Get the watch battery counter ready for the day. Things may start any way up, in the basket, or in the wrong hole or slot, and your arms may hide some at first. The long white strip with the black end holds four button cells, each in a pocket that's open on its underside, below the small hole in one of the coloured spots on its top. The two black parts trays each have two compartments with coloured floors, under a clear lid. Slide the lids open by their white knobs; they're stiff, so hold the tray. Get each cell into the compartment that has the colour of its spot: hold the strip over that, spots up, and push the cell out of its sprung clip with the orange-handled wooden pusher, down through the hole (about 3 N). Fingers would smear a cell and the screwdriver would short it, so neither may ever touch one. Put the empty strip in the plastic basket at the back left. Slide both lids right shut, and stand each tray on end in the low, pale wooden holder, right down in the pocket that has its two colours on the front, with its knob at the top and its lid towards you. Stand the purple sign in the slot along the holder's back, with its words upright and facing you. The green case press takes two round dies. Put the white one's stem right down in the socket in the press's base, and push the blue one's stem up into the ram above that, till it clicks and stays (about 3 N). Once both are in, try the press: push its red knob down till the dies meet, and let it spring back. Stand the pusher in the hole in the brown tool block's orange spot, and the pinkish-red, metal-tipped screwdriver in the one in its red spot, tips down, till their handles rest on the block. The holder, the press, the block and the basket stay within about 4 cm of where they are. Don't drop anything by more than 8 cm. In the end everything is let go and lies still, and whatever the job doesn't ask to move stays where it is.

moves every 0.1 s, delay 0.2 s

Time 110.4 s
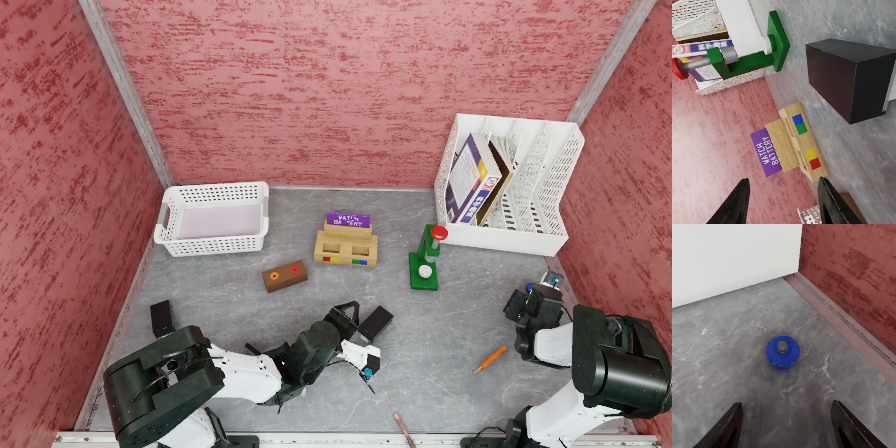C551 R630719366546556569584499445068 L514700349551533580462592486050

R501481510507498497500
R502481510507498497500
R502481510507498497500
R501481510507498497500
R501481510507498497500
R501481510507498497500
R501481510507498497500
R501481510507498497500
R501482509507498497500
R501486508505498498500
R501492505503499499500
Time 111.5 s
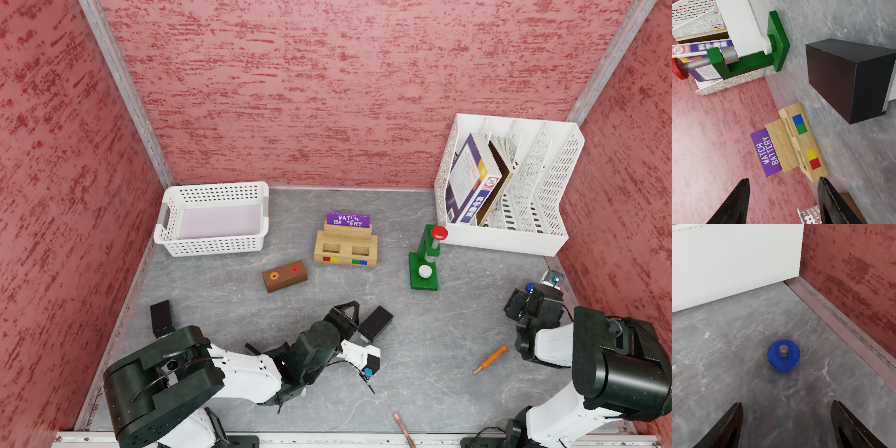C551 R630717366546554570584499446068 L514700349551533580462592486050

R501496503
R501497501
R501497501
R501497501
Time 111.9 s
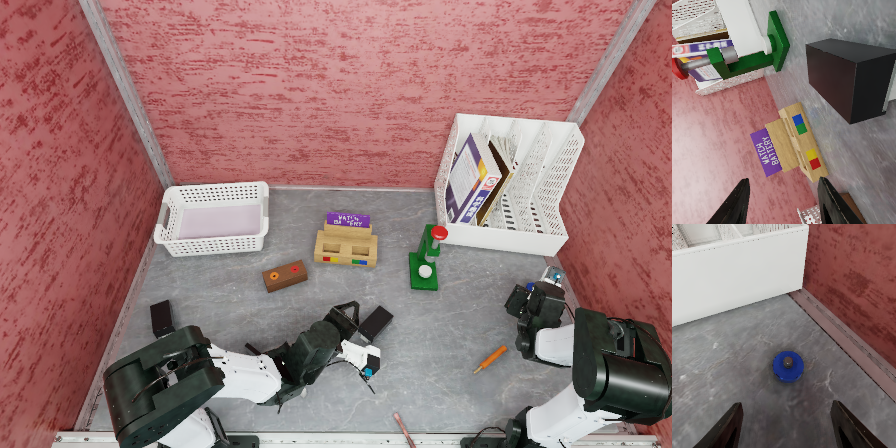C551 R630715368546551572585500447068 L514700349551533580462592486050

R501497501
R501497501
R501497501
R501498500
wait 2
R506503510
R511506518501500500500
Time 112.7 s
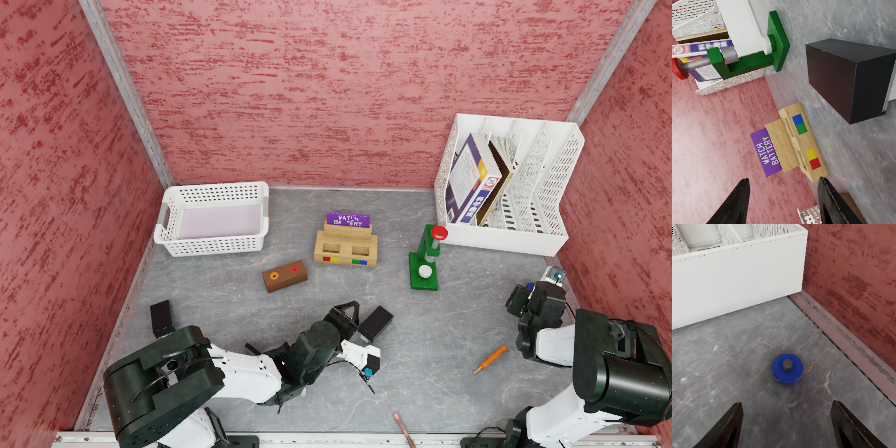C551 R630714368546551573584500446068 L514700349551533580462592486050

R513509522
R510515517
R506517511
R505516508
